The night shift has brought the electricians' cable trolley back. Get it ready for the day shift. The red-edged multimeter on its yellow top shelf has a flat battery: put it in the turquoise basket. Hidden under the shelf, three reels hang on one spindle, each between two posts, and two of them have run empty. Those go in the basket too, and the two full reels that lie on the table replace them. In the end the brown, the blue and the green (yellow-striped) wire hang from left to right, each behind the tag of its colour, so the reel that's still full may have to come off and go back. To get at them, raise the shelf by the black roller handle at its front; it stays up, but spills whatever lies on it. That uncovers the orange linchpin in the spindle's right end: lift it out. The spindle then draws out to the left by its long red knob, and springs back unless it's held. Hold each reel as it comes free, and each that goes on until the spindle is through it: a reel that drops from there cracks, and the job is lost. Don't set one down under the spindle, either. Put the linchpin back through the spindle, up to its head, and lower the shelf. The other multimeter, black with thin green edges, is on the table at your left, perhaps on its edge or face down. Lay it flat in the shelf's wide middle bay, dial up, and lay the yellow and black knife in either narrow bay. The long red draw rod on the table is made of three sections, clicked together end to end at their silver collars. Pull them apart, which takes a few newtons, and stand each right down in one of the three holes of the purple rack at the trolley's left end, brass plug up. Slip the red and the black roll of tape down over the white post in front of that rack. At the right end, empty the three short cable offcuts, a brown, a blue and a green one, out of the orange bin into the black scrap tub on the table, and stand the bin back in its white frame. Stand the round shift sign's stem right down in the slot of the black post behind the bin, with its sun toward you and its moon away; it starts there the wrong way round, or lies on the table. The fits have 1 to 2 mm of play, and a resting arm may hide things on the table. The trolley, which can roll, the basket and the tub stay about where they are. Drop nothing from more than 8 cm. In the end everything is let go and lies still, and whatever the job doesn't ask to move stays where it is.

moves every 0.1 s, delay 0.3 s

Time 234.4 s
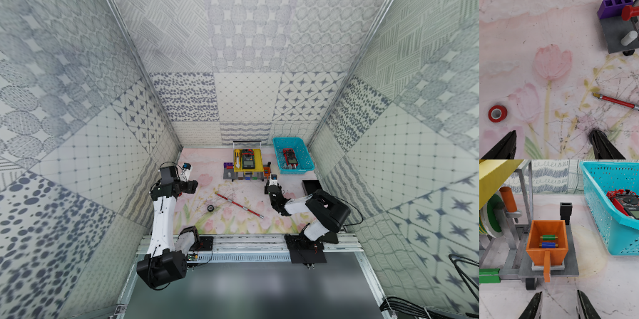C550 R552699371503533594600497498030 L430670347511579561598500482069

R492495503502497502500
R495497502
R498500500
hold
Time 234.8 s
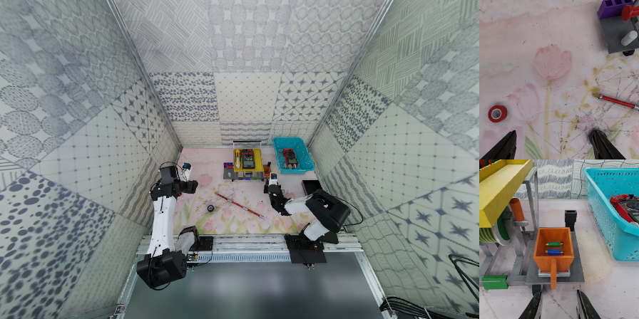C550 R550698372501532595600499500030 L430670347511579561598500482069

hold
R501502499
R501502499
R501502499
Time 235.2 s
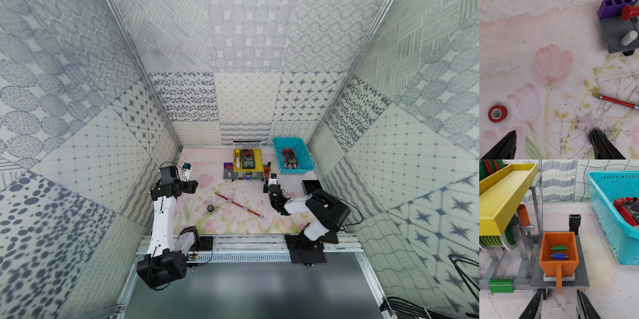C550 R549697372499531595600500501030 L430670347511579561598500482069

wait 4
R501509507
R501515512
R500516514
R499505518
R496495520503499503500
R496493517503499503500
R497496513502499502500
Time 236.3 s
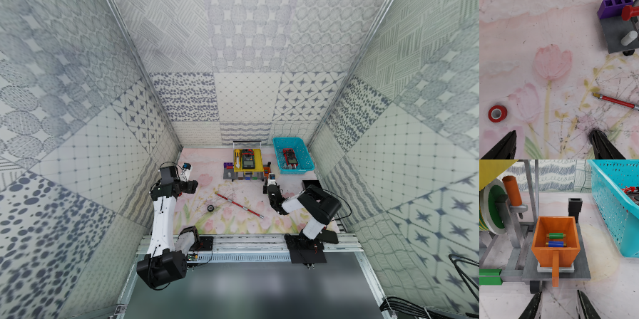C550 R550704374500534594600497501030 L430670347511579561598500482069

R497499511
R498499511
R498498512
R499498512
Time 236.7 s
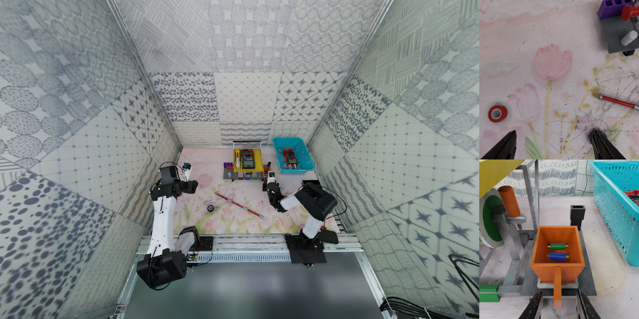C550 R549704379499533595600498501030 L430670347511579561598500482069

R499499512
R499499509
R499497506
R498496504
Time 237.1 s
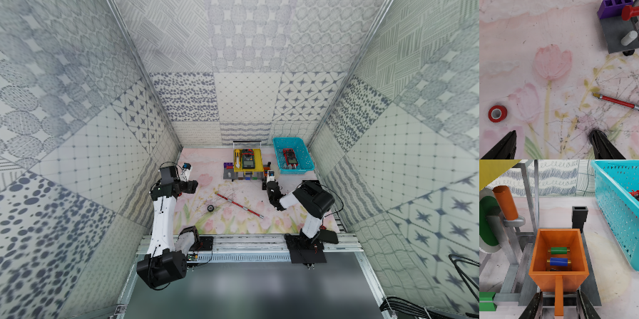C550 R549705381499533595600499501030 L430670347511579561598500482069

R499496504
R499496504
R499496504
R499497503
R500498502
hold
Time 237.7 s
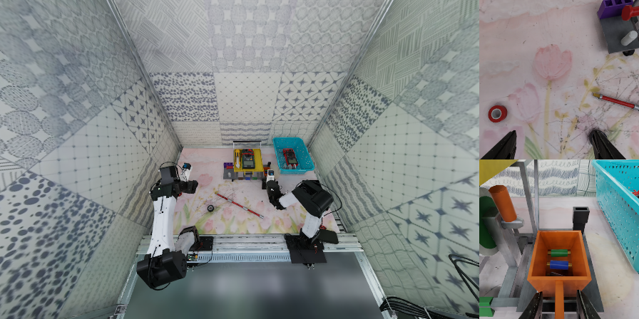C550 R549704382499532595600499502030 L430670347511579561598500482069

hold
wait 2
R500500500500500500470
R500500500500500500470
R500500500500500500488
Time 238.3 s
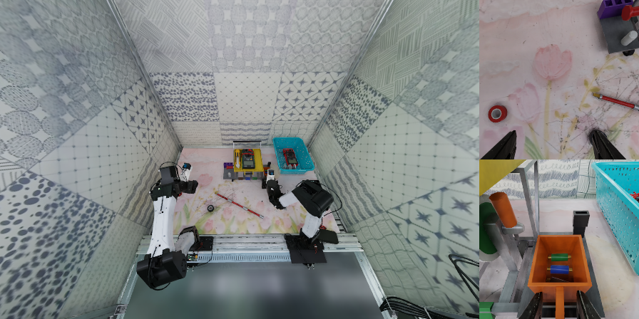C550 R549704383499532595600500502030 L430670347511579561598500482069

R500500500500500500495
R500500500500500500495
R500500500500500500495
R500495500 L503509493501507499500
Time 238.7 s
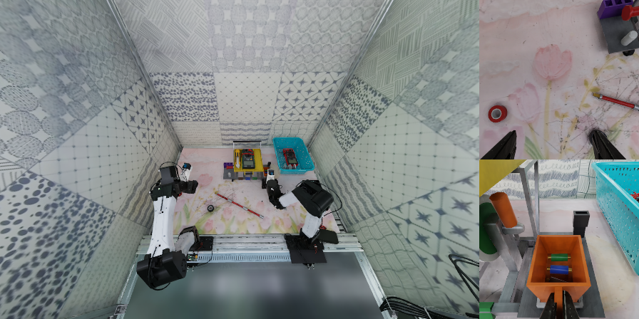C550 R549704383499532595600500502006 L430670347511579561598500482069

R500491500 L505519486502513499500
R500484499 L510535475504524498500
R500478499 L515542469507534497500
R499468499 L521546466509541496500
R497463499 L525546465511546496500
R500458495 L529545463513548495500
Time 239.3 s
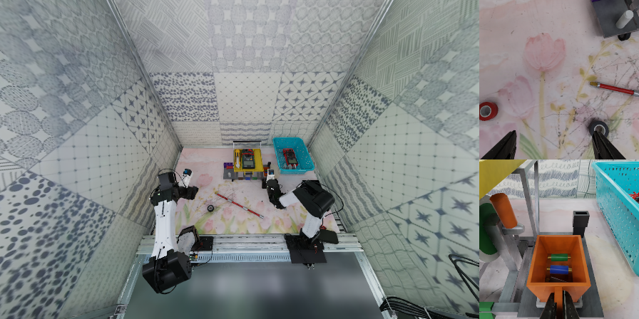C550 R549702383499532595600499502006 L431681340522579558595497469069

R504456491 L529544461513549494500
R509454487498502499495 L526536466513543494500
R511452484497503499495 L523526472513536495500
R514454482497505498495 L517510483512524498500
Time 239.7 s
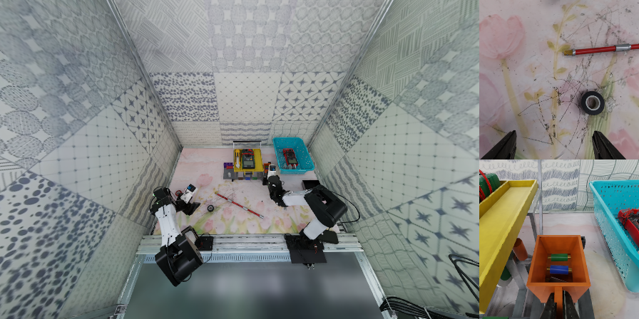C550 R549688383498530596600501502006 L435698328546574549576495435069

R517456480496507498495 L512500491509515498500
R527464476496512498495 L510495495506508497500
R536470474495516498495 L509495496502504495500
R547482472495522498495 L509495496500501494500
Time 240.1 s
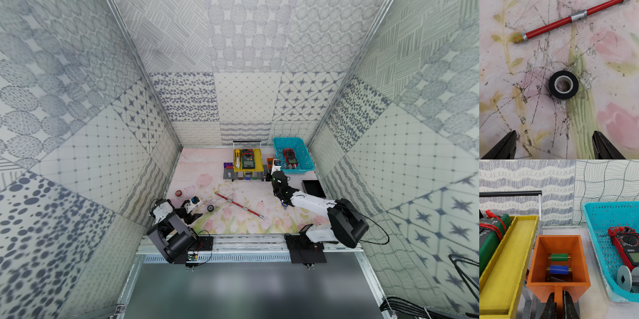C550 R552670379500528596600502500006 L439706322560570539554501416069

R554491472496526499495 L509495495498500493500
R557502473497529499495 L508496496498499494500
R559507473498530499495 L506497496498499495500
R560512474499531500495 L503498498
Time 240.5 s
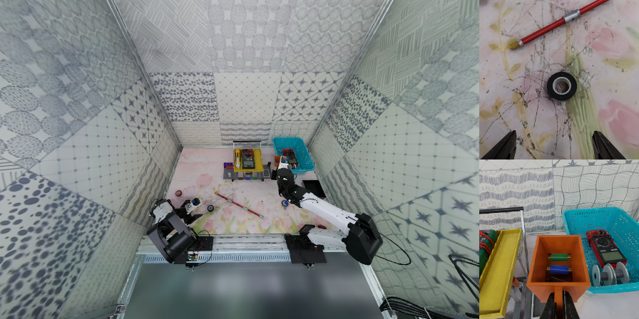C550 R560662374512530595599501487006 L439706322561569540551504414069

R561516473499531500495 L502499499
R561524473499531499495
R560528474500530499495
R557533476500529498495
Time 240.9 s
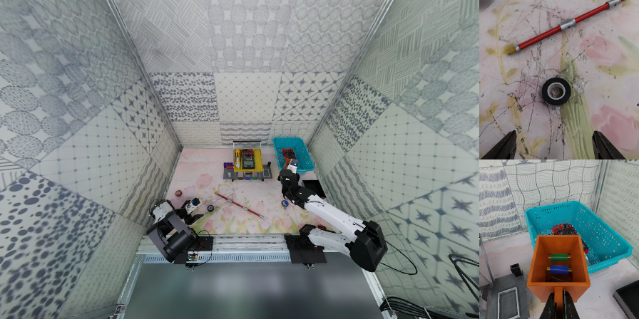C550 R577663368538532587591501459006 L441705321564566539552500414069

R553535478501528498495
R547539482501525498495
R544541484502523499495
R541539487504522499495
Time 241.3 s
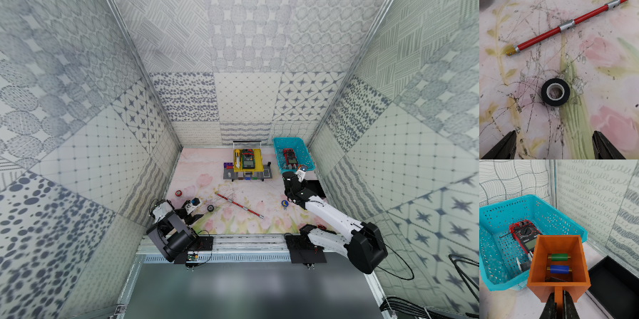C550 R592672363558533574579500439006 L441705321564566539552500415069

R538538490506521499495
R537537491507520499495
R537536491507520498495
R534531491507519498495
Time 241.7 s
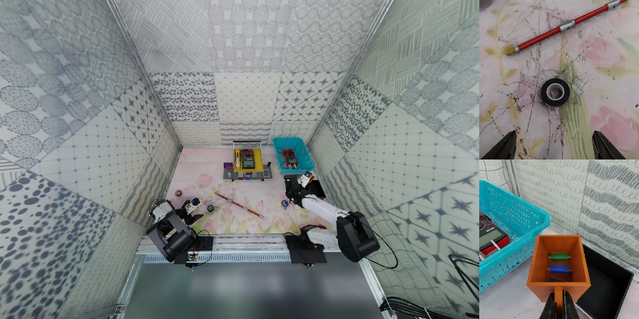C550 R607689360574536557562495422006 L441705321564566539552500415069

R530527492508517498495
R520513493508512498495
R512503492507509497495
R506495493506506497495
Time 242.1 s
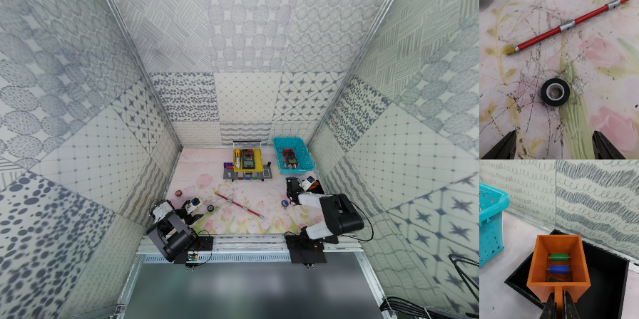C550 R617703359583536543548495412006 L441705321564566539552500415069

R505495492503505497495
R505497491501504496495
R504497490501504496495
R504498491500504497495
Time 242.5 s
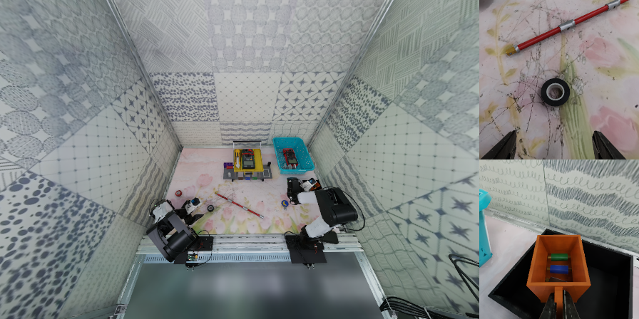C550 R619704359584534542545500411006 L441705321564566539552500415069

R503499493499503498495
R501500495
R500501497
hold
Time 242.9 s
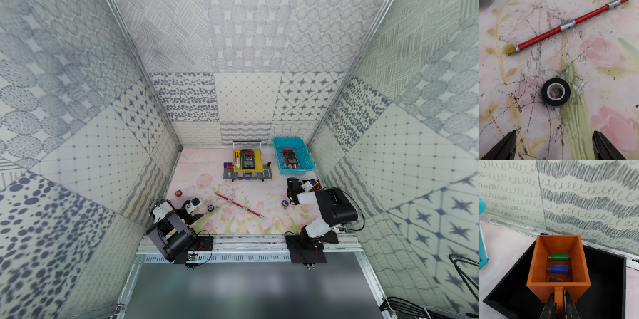C550 R621703358586531540541501409006 L441705321564566539552500415069

hold
hold
hold
hold
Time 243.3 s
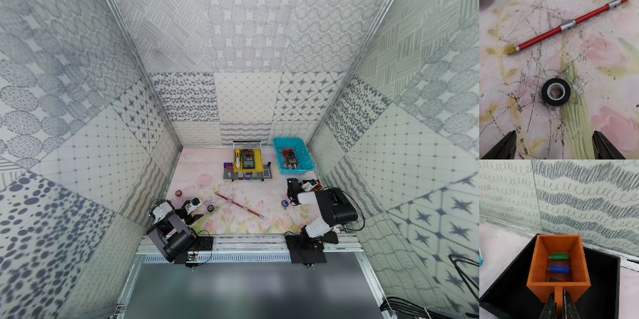C550 R621703357587531538540500409006 L441705321564566539552500415069

hold
R501498499494497497495
R503498497488495494495
R505496493479492490495
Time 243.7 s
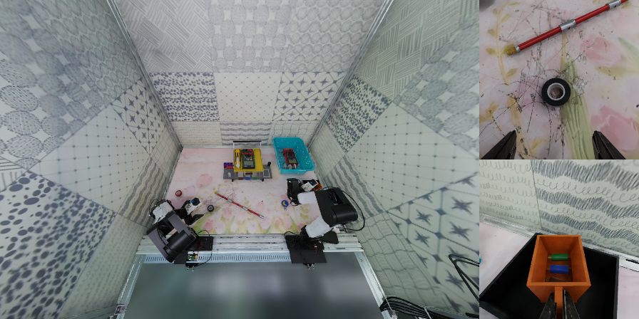C550 R621704357587531538540499409006 L441705321564566539552500415069

R507495491472489487495
R508493491468488484495
R508493491465487483495
R507493493464486483495
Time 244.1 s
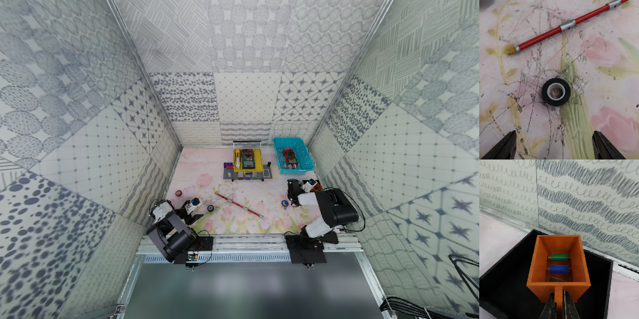C550 R622704355587531538544484412006 L441705321564566539552500415069

R507492494464486483495
R506491497464485483495
R506490500463485483495
R505489503463485484495
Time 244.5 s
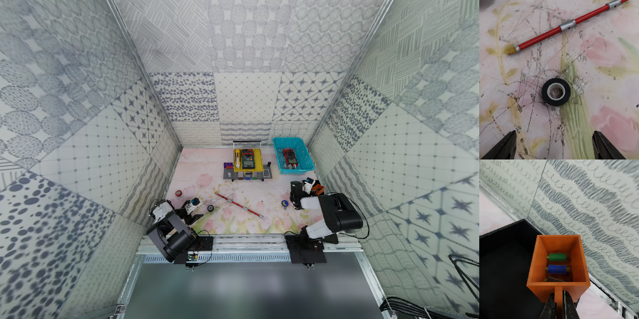C550 R625703350588529537547449428006 L441705321564566539552500415069

R504488505463485484495
R503490506463485484495
R502491507462485484495
R501494509462485484495
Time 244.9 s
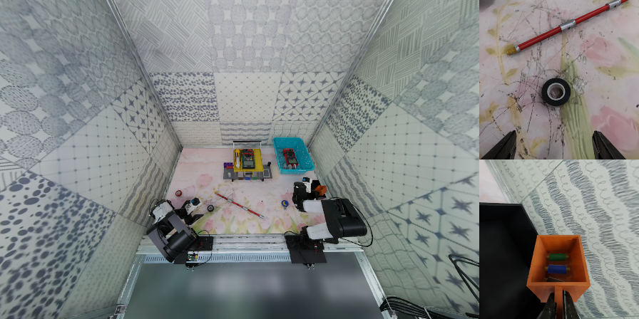C550 R627699348589527536541417462006 L441705321564566539552500415069

R499495512462485485495
R499495514463485485495
R498495517463485485495
R497495520465485485495
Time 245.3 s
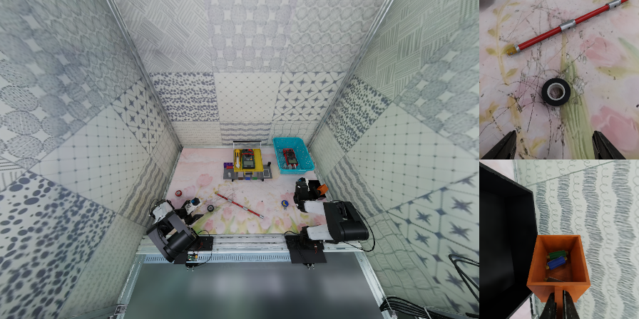C550 R628698347590526536527404501006 L441705321564566539552500415069

R495496522467485486495
R494497522468486487495
R494497522470487488495
R494498522470487488495
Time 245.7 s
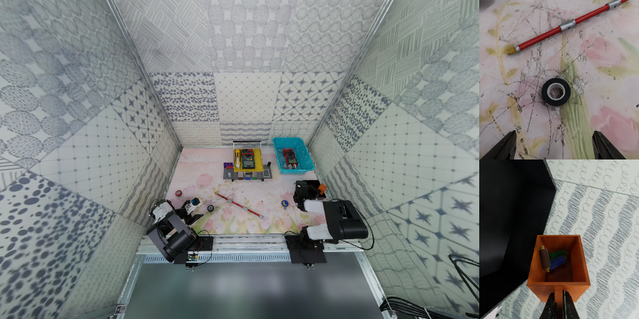C550 R629698349590526536513407535006 L441705321564566539552500415069

R493500521470487488495
R493500519472488489495
R494499518476489490495
R495498515484492493495
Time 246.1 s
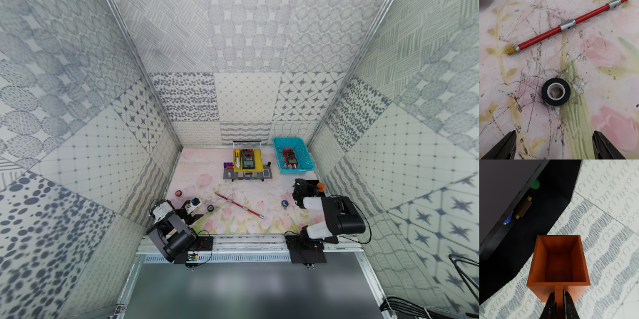C550 R628698353589526536495425566006 L441705321564566539552500415069

R496499512490494496495
R496498510496495498495
R496497510499496499495
R496497510500497500495
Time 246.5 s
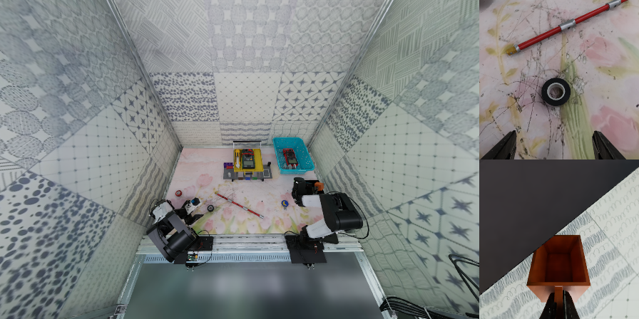C550 R628698355589526537485440579006 L441705321564566539552500415069

R496498509501497500495
R497498508
R498499505
R499500504
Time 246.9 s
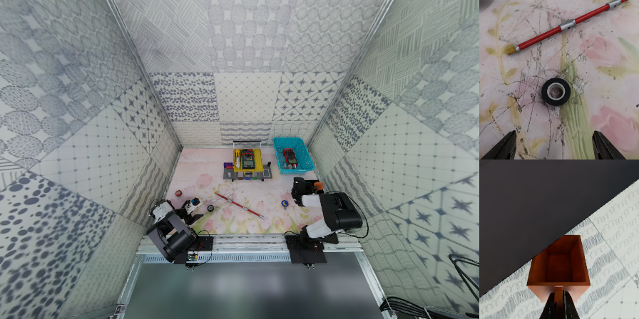C550 R627698356589526538483442579006 L441705321564566539552500415069

R499500503
R499501502
hold
hold
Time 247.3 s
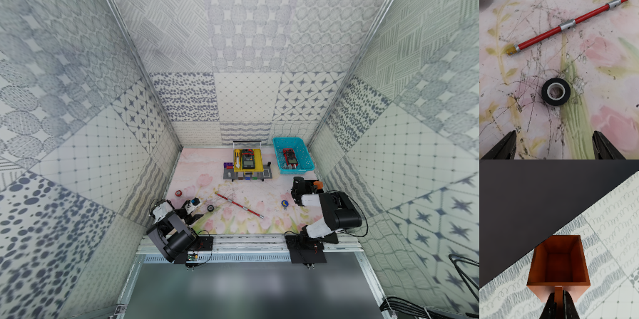C550 R627697357589525539482441579006 L441705321564566539552500415069

hold
hold
R502499496507503504495
R504499493515505507495
